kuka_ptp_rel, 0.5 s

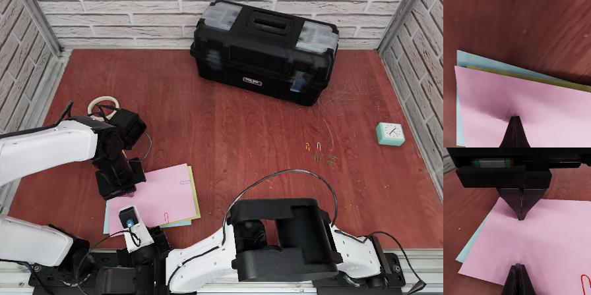R joints 96 131 77 -2 57 52, 93 186 25, 81 39 -45, 42 -91 -2, 7. L joints -23 81 39 -48 0 -47, 180 220 24, -3 -1 -100, 39 -92 0, 0. Camera -118 -6 707, 53 0 -85, 0 -100 0

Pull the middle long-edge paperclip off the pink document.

R: PTP_REL {A1 2.88, A2 -1.66, A3 -0.08, A4 -1.13, A5 0.29, A6 1.03}
R: GRIP(0.0)
L: PTP_REL {A1 0.11, A2 0.49, A3 -0.50, A4 0.53, A5 -0.60, A6 0.13}
